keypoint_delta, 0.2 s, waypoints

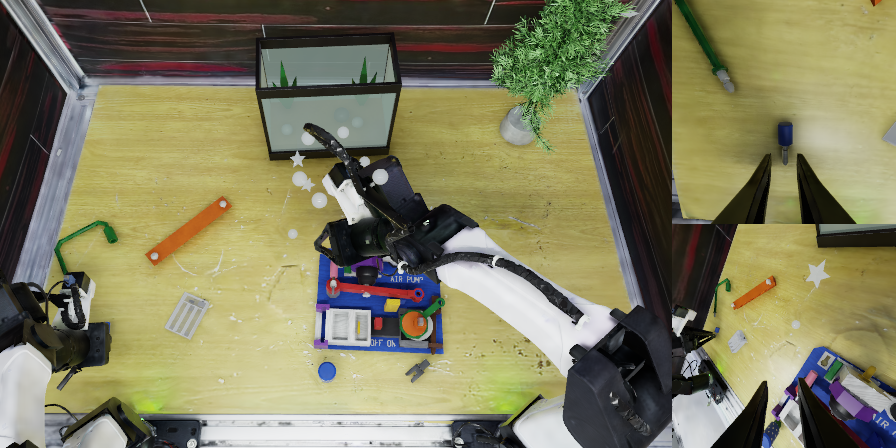R -4 710 293, -62 75 22, 75 48 46, 31. L -400 830 155, -3 96 26, 100 0 9, 25. Camera 857, 1 91 42, 100 -1 0

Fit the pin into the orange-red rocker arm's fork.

R500500500503502503496497498 L502513500503500501494499499
